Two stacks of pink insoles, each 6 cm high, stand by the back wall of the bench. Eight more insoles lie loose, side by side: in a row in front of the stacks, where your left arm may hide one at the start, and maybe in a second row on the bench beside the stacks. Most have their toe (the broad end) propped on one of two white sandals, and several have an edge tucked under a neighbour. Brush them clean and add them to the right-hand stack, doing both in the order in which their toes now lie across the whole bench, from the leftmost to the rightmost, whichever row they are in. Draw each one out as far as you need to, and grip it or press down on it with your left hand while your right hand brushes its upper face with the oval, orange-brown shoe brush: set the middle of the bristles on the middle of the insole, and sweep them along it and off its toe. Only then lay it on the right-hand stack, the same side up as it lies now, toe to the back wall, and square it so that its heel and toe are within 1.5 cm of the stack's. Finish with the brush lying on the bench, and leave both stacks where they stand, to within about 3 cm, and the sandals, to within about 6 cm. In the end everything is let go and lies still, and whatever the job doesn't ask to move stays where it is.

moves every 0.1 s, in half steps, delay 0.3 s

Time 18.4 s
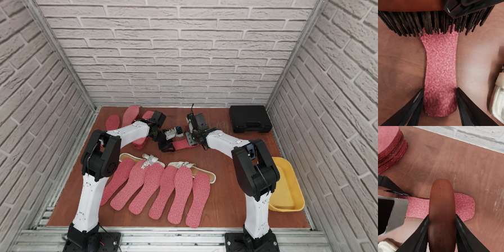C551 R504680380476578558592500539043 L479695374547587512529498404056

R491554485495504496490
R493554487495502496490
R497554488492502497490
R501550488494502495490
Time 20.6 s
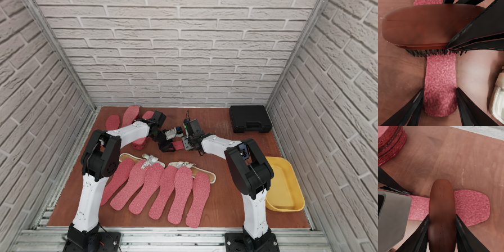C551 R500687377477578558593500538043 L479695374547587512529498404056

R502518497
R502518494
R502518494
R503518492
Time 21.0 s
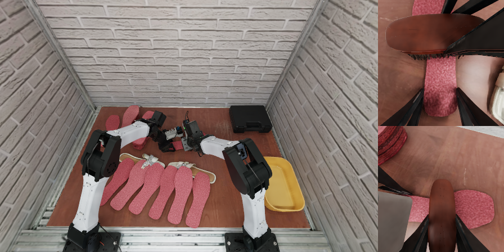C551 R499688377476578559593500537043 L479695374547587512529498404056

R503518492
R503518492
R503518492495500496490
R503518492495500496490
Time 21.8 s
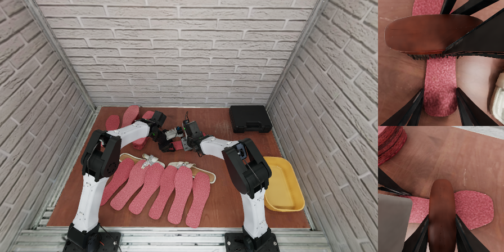C551 R499689377477577559593499537043 L479695374547587513529498404056

R503512492
R503512492
R503512492
R512510497499500492490 L500496500
R522510502501500486490 L500490500500500500490
R538510510501498486490 L500490500
R556510519501500486490 L502490501
R568510523500500487490 L502490501
R583512530499502489490 L500490500
R591512531499502489490 L500490500
R586512527499500489490 L498490499
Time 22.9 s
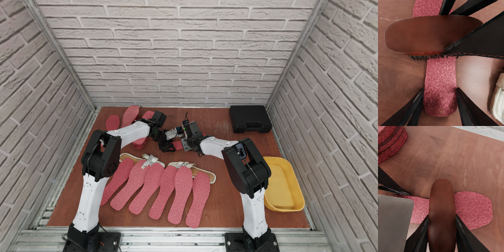C551 R500689378477577560592498539043 L479695374547588513529499404056

R580510522497500490490 L497490500
R580510522497498490490 L497490500
R581510523497500490490 L497490500
R583510524496500489490 L497490500
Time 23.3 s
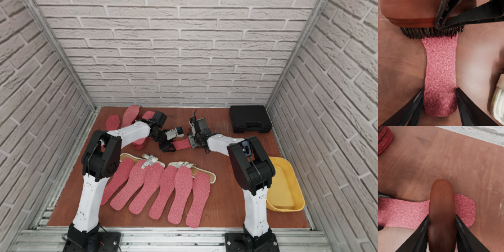C551 R510689384478576561592497538043 L479695374547588513529499404056

R583510524496500489490 L499492502
R584510526496500489490 L500492500
R585508524496500489490 L500492500
R587506525496502489490 L502494501
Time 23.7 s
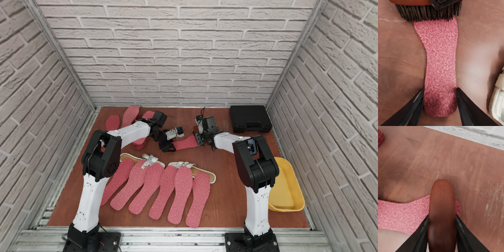C551 R518689388477576561592497538043 L479695374546588513529498404056

R585500524496502489490 L502494501
R585494524494502488490 L502494501
R589490509493500492490 L500494503
R592486493492500497490 L500494503
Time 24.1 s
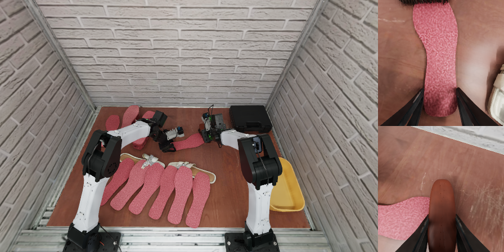C551 R527689392477576561592497538043 L479695373546588512529498404056

R589478484493498502490 L495472503502492497490
R584472474493498505490 L489450504504484495490
R558470475 L486424504505476494490
R535470479 L486402512509472492490
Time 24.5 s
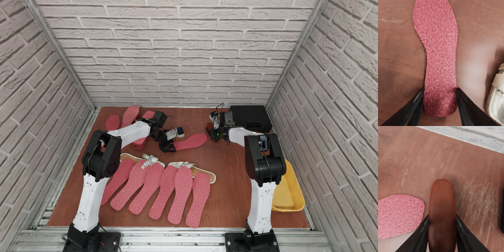C551 R538690394478578559593498537043 L480695373547588511529497404056

R516470487 L480392520515468491490
R507470488 L470396519515466491490
R507470488 L456420517515458497490
R506472492 L451438517516452500490
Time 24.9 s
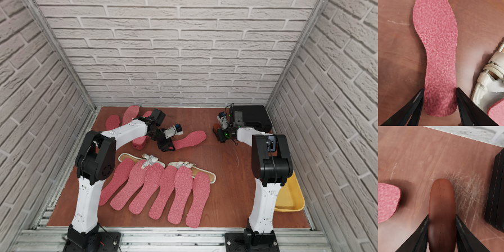C551 R546690392477579557593500537043 L478684371548587514538494408056

R506472499 L450454519519446502490
R503474510507500501490 L449458526523444503490
R499476514510500500490 L450460532526444503490
R498478516512500501490 L456460534529450502490
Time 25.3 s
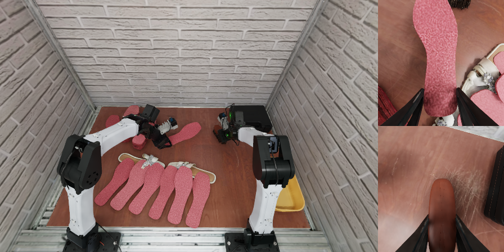C551 R547690389477581554593501537043 L473676368545587522552495415056

R496478518512500501490 L463464534527456501490
R498478519512500501490 L474466536526468500490
R498482519509500502490 L479468537524472499490
R497488513507500501490 L481468534524476499490
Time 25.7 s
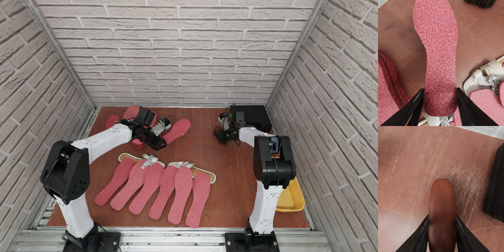C551 R547689388478581553593501537043 L465674366534588534570500429056

R498492509 L479468530523476500490
R499494507 L479466527523476500490
R499496504 L481466528524476499490
L479466527524476499490
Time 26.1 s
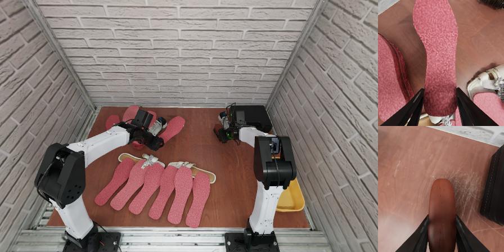C551 R547687390477579557593500537043 L461674366528587540579503438056

L485468529523482500490
L491468531521488499490
L498468532521492499490
L499470530522492497490
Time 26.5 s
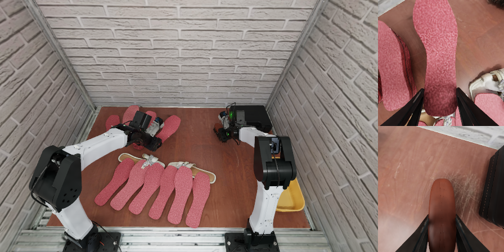C551 R547687390477579557593500537043 L458673366524587543583505445056

L499470530521494496490
L501470528520494498490
L502470527518496496490
L503476522515496497490
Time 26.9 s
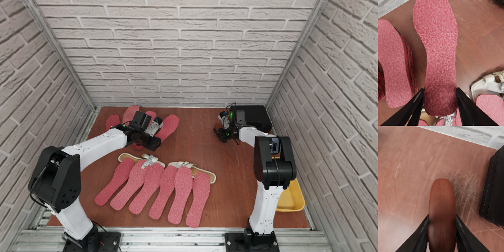C551 R547687390477579557593500537043 L457673366523587545584506446056

L503486515510498497490
L502496507
hold
L501504498
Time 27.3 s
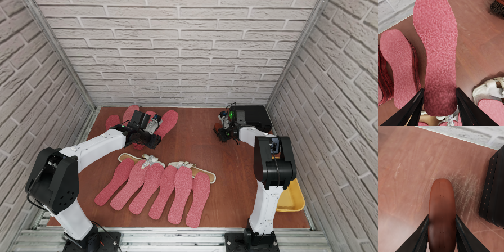C551 R547687391477579557593500537043 L457669369522582552586509449056

L500504497
L500504497
L500504497
L500504497
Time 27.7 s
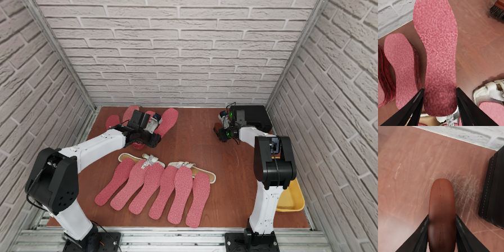C551 R547687391477579557593500537043 L458669370523582553586509449056

L500504497
L500504497
L500504497
L500504497
L500504497
L500504497
L500504497
L500504497
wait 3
L471504508499492502490
L444504517500486503490
L420504524500480503490
L404502531502474501490
L404496534504474501490
L415494530504476501490
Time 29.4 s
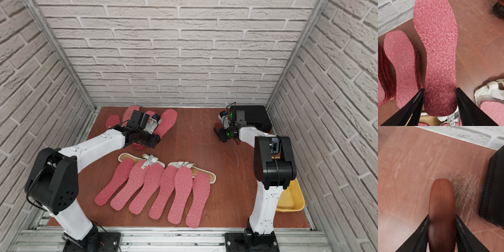C551 R547687391477579557593500537043 L453671370520583552587509452056

L439492523504482501490
L456504521504486501490
L466514517502490501490
L469522516500492500490
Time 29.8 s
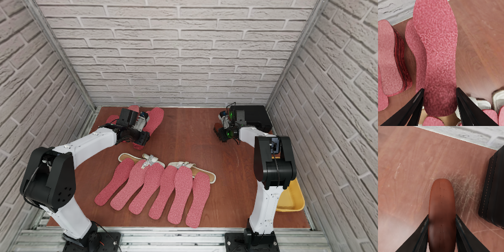C551 R547687391477579557593500537043 L441672374513584553592509462056

L471524518499492502490
L475528516499492502490
L484530513
L487528513499496502490
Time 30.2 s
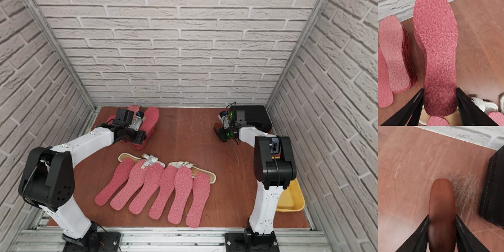C551 R547687391477579557593500537043 L436673375510584554594510467056

L487528513
L489528514497496500490
L487526513
L489520511
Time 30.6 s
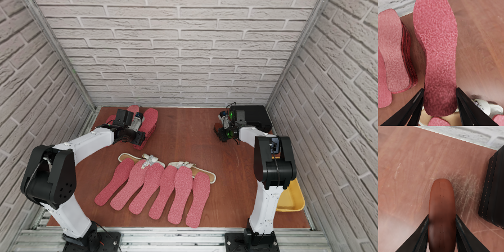C551 R547687391477579557593500537043 L435676375510585552594510467056

L490512513
L490510513
L490510513
L491510511
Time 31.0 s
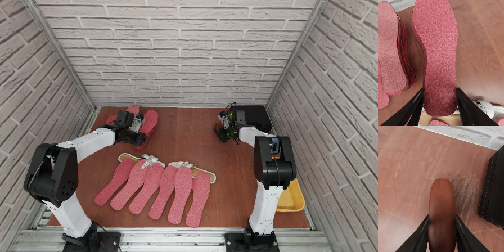C551 R547687391477579557593500537043 L435678375509586551594509467056

L493510509
L495506506
L499502504
hold
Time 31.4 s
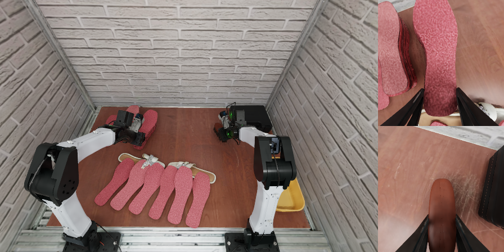C551 R547687391477579557593500537043 L434679376509585551594509468056

hold
hold
hold
L500504500
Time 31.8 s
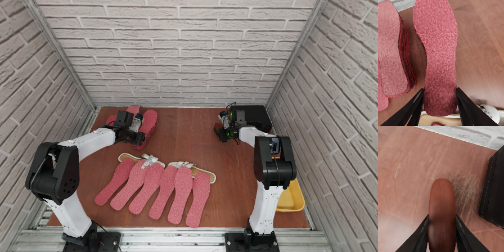C551 R547687391477579557593500537043 L434679376509585552594509468056

L500506500
L498506499499500502520
L498506499499500502520
L498504499499500502514
L500504497
L500504497
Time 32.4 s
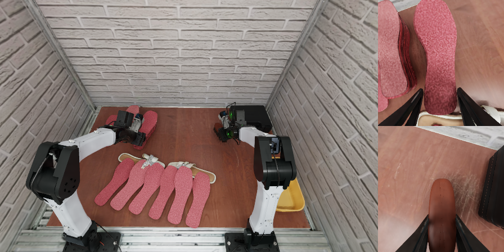C551 R547687391477579557593500537043 L434680377509585552594509469067

L500502497
L498476493
L495450491
L470444489498496499500
L448436495500492497500
L427444496501488496500
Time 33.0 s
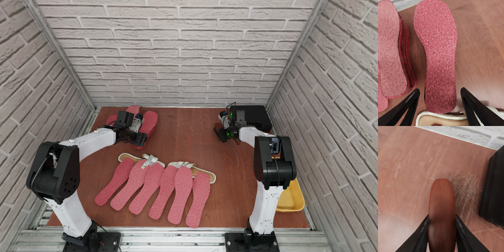C551 R547687391477579557593500537043 L433680376508586551594510469074

L421452497501488496500
L427462496499490494500
L432466495499492494500
L433464498501494493500
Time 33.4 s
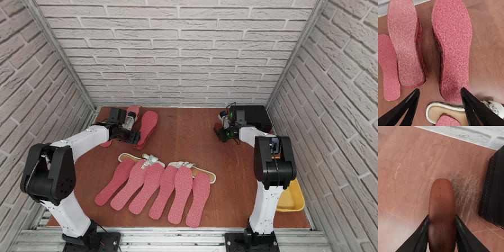C551 R547687391477579557593500537043 L424677376504587549597509476074

L432464500501494493500
L432466500501494493500
L432470500501494493500
L436478498498494493500
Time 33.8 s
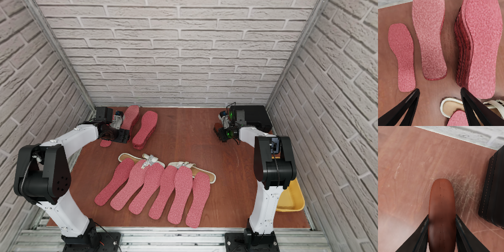C551 R547687391477579557593500537043 L410676376501588547599507485074

L436484498496494492500
L438498502495494493500
L439516503493492492500
L453534504493498492500
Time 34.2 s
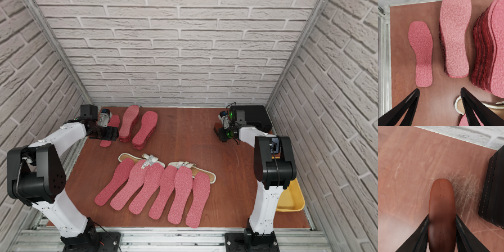C551 R547687391477579557593500537043 L396673376498588548600505494074

L471538508495502493500
L484532510499506494500
L498512516505508497500
L501504518507508498500
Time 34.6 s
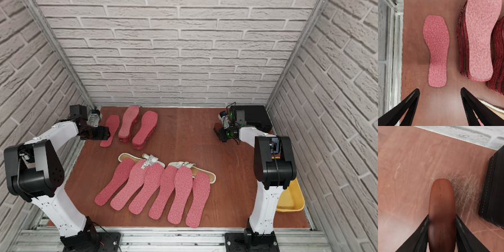C551 R547687391477579557593500537043 L385678376497590544600503501074

L501506518507508498500
L502514514504506498500
L501518511502506497500
L501514508502506497500
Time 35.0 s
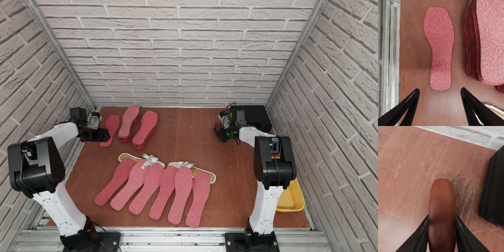C551 R547687391477579557593500537043 L383682378498590544600502501074

L501514508502506497500
L502514507502506497500
L503514505501506496500
L506510502501506496500
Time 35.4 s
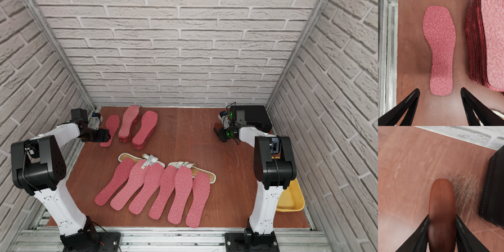C551 R547687391477579557593500537043 L382685379498589545600502500074

L506506499
L507502501
L507502501
L507502498
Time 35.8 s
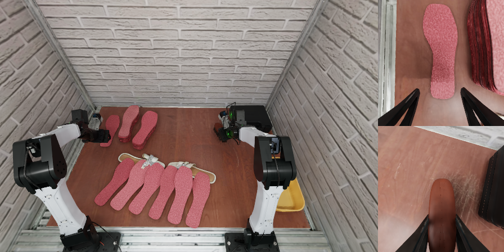C551 R547687391477579557593500537043 L381687380498589545600502500074

L507502498
L507502498
L505504497
L504502498
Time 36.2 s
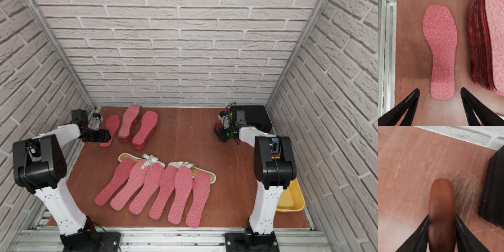C551 R547687391477579557593500537043 L381687380499589545600502499074

L502504497
L500504497
L500502497
hold
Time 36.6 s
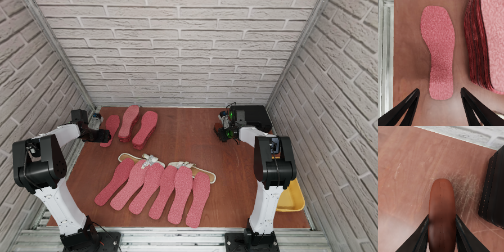C551 R547687391477579557593500537043 L382687380500589546600501498074

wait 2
L501524496
L504546495499498502500
L502552497
L499544504
L497522513506498502500
L496512518508498503500
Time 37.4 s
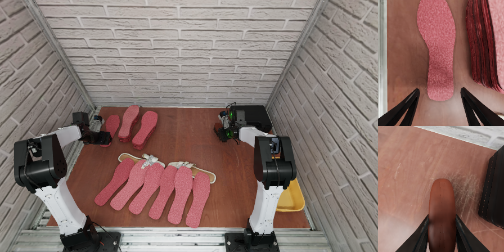C551 R547687391477579557593500537043 L383693377501590543600500498074

L499512512506498502500
L499510507
L502510501
L501512498
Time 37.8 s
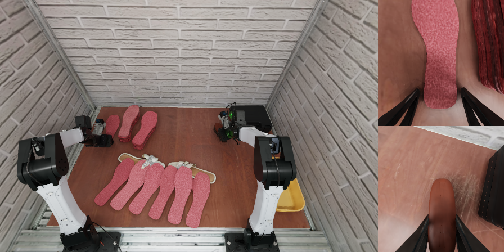C551 R547687391477579557593500537043 L382696379501589545600500497074

L501512498
L502512497
L502510497
L502510494
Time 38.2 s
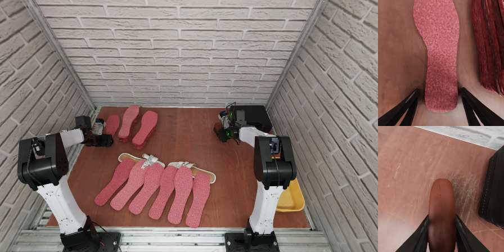C551 R547687391477579557593500537043 L382696380500588547600501497074

L502510494496498499471
L503510492494498501471
L506510492496500499485
L505510491494500498490
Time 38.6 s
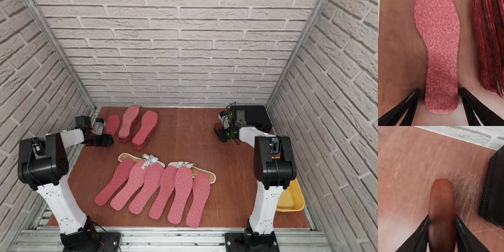C551 R547687391477579557593500537043 L382696380500588548600502498061

L505510491494500498490
L505510491494500498490
L503484492
L502456494
L502432494497500500490
L501410498
L500388500
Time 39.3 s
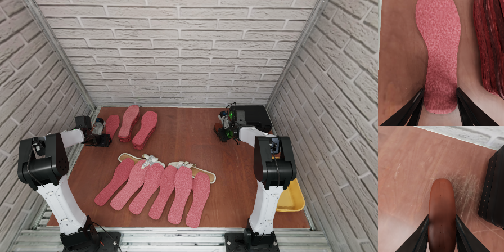C551 R547687391477579557593500537043 L382696380499588547600501499057

L498370506508500503490
L496356512513500506490
L494346521518500506490
L491366524519500508490
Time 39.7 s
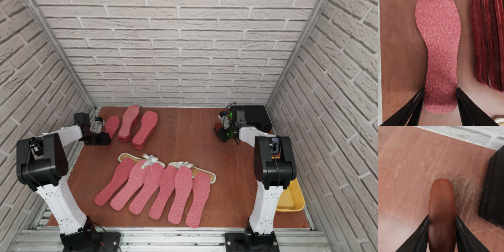C551 R547687391477579557593500537043 L383691377502592539600499499057

L493392522519500508490
L493418515518500506490
L494428518518500506490
L493424522521500509490
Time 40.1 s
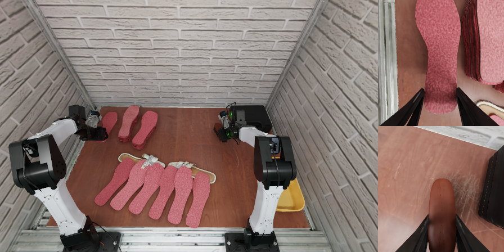C551 R547687391477579557593500537043 L382681378501592540600499499057

L490424525522500507490
L491428524522500507490
L494442523518500506490
L495466516512502504490
